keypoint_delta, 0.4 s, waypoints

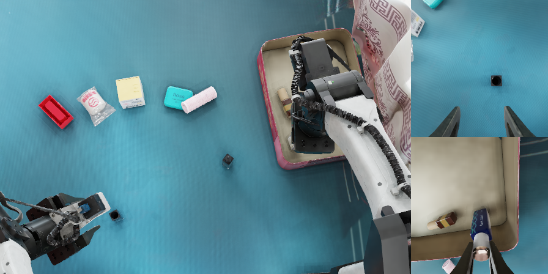R 180 967 236, -1 100 2, -2 2 -100, 18. L -213 982 87, 49 79 38, 50 10 -86, 51. Camera 1058, 0 97 23, 100 0 0

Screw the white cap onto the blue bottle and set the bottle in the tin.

R502504499506500540502501459 L507504495517489481513503490
